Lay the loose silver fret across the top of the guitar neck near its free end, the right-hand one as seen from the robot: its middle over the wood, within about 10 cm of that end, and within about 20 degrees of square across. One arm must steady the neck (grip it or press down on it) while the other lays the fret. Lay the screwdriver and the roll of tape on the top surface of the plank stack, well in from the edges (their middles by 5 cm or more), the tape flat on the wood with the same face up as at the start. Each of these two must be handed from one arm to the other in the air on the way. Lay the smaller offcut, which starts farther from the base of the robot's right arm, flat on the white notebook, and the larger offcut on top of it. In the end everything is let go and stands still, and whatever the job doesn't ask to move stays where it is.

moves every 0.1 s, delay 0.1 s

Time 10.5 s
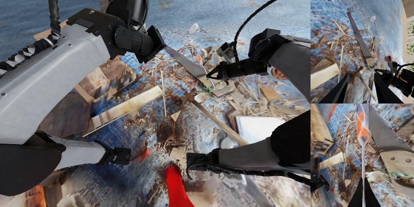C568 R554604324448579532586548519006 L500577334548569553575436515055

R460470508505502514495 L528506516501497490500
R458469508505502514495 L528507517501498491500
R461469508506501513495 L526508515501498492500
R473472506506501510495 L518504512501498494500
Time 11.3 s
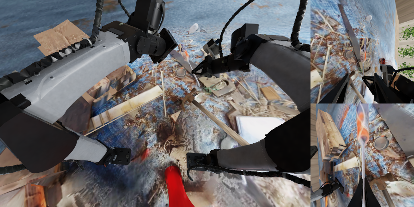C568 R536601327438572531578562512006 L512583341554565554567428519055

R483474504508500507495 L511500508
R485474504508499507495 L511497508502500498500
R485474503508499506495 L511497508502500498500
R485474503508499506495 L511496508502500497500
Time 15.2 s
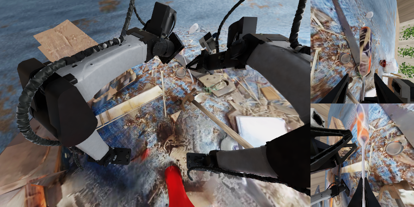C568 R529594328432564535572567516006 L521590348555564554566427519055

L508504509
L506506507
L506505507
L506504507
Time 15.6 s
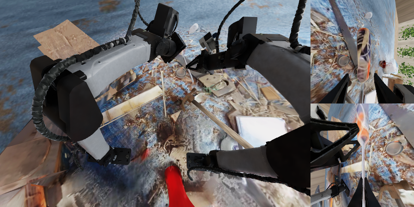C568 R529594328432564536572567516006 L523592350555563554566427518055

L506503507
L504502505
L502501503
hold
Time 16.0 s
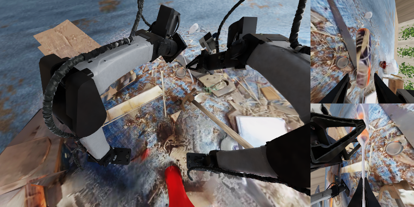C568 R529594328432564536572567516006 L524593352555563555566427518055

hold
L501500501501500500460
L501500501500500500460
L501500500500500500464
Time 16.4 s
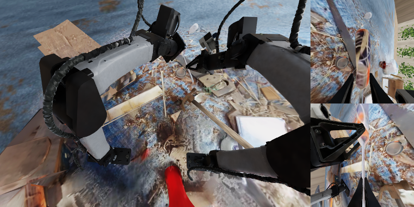C568 R529594328432564535572567516006 L524593352556562555565426517027

L500501500500500500473
L500501500500500500473
L500501500500500500473
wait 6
R500499500500500500540
R501498500500500500540
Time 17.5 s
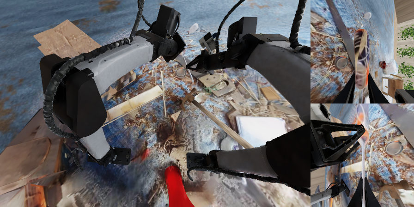C568 R529594328432564536572567516017 L524593352556562555565426517027

R501498499500500500535
R501500497499500500508 L500498500
R509493491 L500497499
R519485486 L500497500
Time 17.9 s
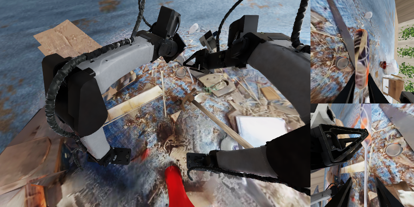C568 R530593329432564536572566518052 L525594352555563555566427518027

R528477481497501500531 L500497499
R531473476496502499531 L500497500
R521477474496501500517 L500497500
R506493482494505497500 L484497499500500503490
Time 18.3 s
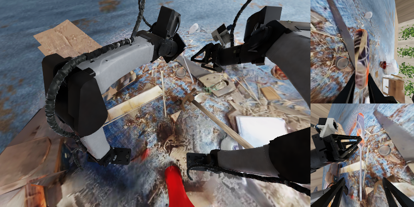C568 R540586328435565540575564516082 L525594352555563555566427518027

R494508491492510494500 L469497499499500506490
R492513495491510494500 L469496498499501506490
R493517498491511493500 L460492497499501508490
R499518501492513493500 L455488495499502509490
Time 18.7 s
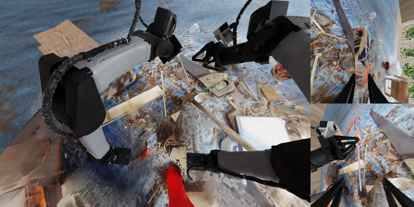C568 R539586327440569541578561510083 L519596353552566554569430520027

R499519503493514492500 L451489492498503510490
R500516500494511494500 L461492491498504508490
R500514501495512494500 L461495490497504509490
R501515502495512493500 L460498488497505510490
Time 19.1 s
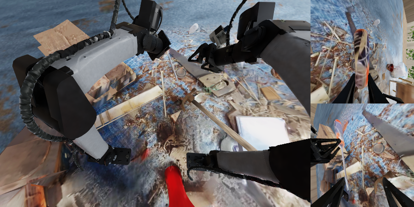C568 R538590330450575543583556500083 L505593354545570555574436520027

R498517503494513492500 L454497488496505511490
R499514501495511494500 L461494489497504508490
R501517502495512494500 L460493489497505508490
R502520503494513493500 L461492488497505509490
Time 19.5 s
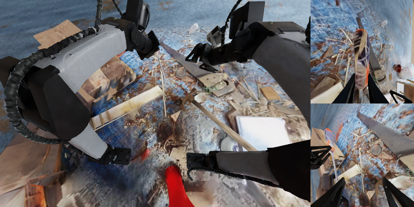C568 R537591331457578545585551493083 L494594354540576552580443522027

R500523503493514492500 L455491488497506510490
R500521502493511493500 L463489490498504508490
R502524503493512493500 L463485491499505507490
R503524504493513493500 L462483491499505508490
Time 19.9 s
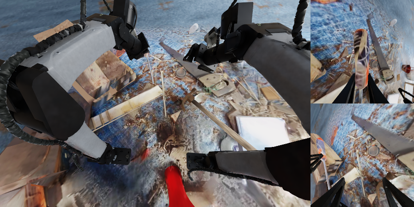C568 R536595333466582547588545484083 L481596352533582548585453523027

R501523505494514492500 L457482491499505509490
R501519503494512493500 L463482492500504507490
R502518505495512493500 L463484491499504508490
R503517506495513492500 L462485490499505509490
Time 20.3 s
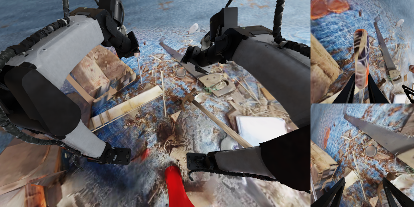C568 R534599335474585545588540476083 L470595352528584546588459522027

R502517508495514491500 L455485491499505510490
R502514506496512493500 L462487492499503508490
R503514505496512492500 L462489490498503509490
R504515505496513492500 L461489490497504509490
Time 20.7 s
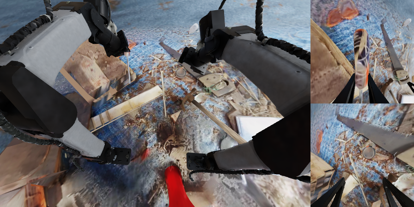C568 R533603337482588545588534467083 L458594352522587545592466521027

R502516506496514491500 L455489490497504510490
R503515503496512492500 L462491492497503508490
R504516502495513491500 L461496491496503509490
R505515503495513491500 L462499490495504510490
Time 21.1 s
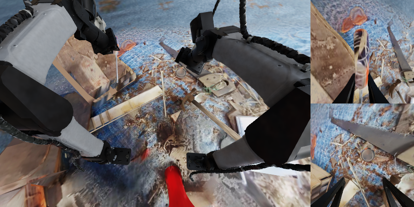C568 R532606340491589544587529460083 L446591352515588545594474520027

R503517503494514490500 L456500491494504511490
R504517499494512491500 L463502492494503509490
R505517497494512490500 L461503492494503509490
R507517498494513490500 L461503491493504509490
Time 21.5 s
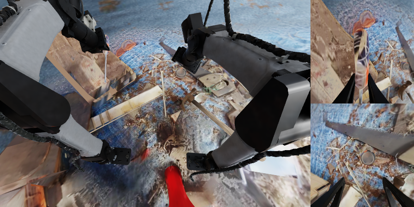C568 R530609343500591542584522451083 L434590351507590543597484519027

R505517500494514489500 L455501491493504510490
R506516498494512490500 L463501492494503508490
R506517496493513490500 L465510491494503508490
R507516495493513489500 L469517493494503507490
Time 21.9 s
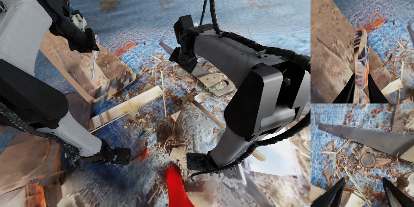C568 R529612346508591540581517445083 L423589351500591542598492518027

R507516496494512489500 L468521495494503507490
R507516494494511490500 L470523496494502506490
R508515492494510490500 L479525497494502504490
R509512493495509491500 L489524498495502502490
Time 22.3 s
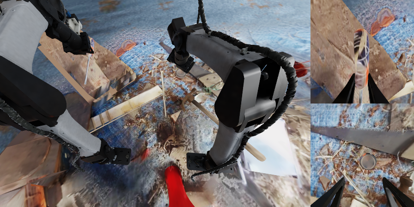C568 R528615348515592537577512438083 L414593351495592540599498517027

R509510492495508491500 L494522498496502501490
R508510491495507492500 L495520498497501500490
R508509491495506492500 L495518498497501500490
R507510491495506492500 L495517498497500500490
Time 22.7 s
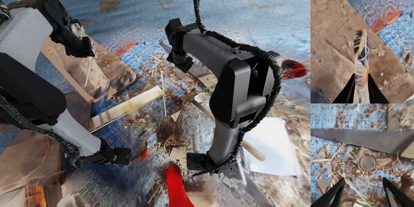C568 R528616349520592535574509434083 L413598352494592539599500515027

R507510491495506492500 L495516498497500500490
R507510491495505492500 L495517497496500500490
R508509491496505492500 L496516497496500499490
R508508490496504493500 L496514496496500499490
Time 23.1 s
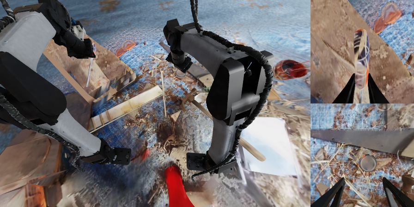C568 R528617349522592533573507432083 L413600353493592539599501515027

R508507490496504493500 L497512495496500499490
R508506490496503494500 L497510494496500499490
R507506491496503494500 L497510494496500499490
R506506492497502495500 L497510493496500499490
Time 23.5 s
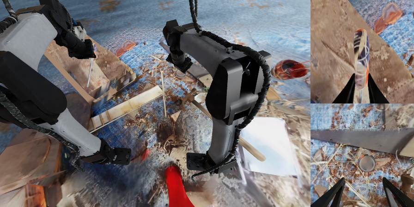C568 R529617348525592532572504431083 L412601353493592540599501515027

R504505494498502496500 L497510493496500499490
R503503496 L497508494496500499490
R503502497 L498505496
R502502498 L500503496
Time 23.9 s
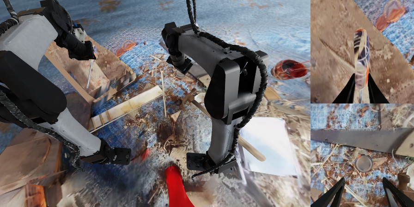C568 R530618347529591530571501429083 L411603352493592538599501515027

R501503498 L501501497
R501503499 L501501497
R500502499 L501501497
L501501497
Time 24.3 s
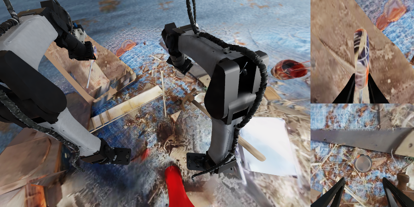C568 R530618347529591530571501429083 L411603352493592538599501515027

L501501497
L500500498
hold
hold
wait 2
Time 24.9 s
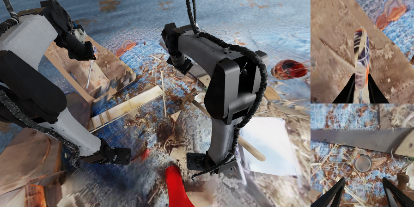C568 R530618347529591530571501429083 L411603352493593537599501515027

hold
R502510502
R504519505
R507531509 L500500501500500500518
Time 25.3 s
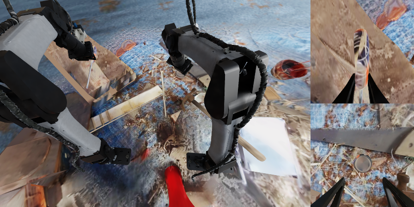C568 R530620346529591529571500429083 L411603352494593537599501515027

R508538514 L500499501500500500518
R507528515 L500499501500500500516
R507522516503499501500 L499495503
R505518516504499502500 L499492504503500501500
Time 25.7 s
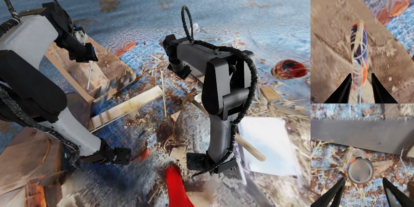C568 R532632348531591527570497429083 L412604350494594534599501515044

R503511513504499502500 L500483501503500501500
R502507510502499502500 L501474497
R500501508 L501466494
R500498507 L502465492
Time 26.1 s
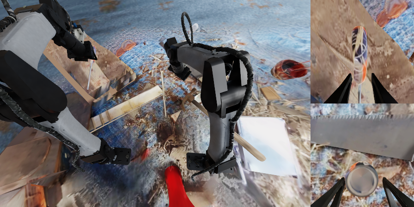C568 R533635349530591528571498429083 L412600350494594534599501515044

R500498506 L502467490
R500498506 L502471490
R500498505 L502472491
R499498504 L502473492503500501500
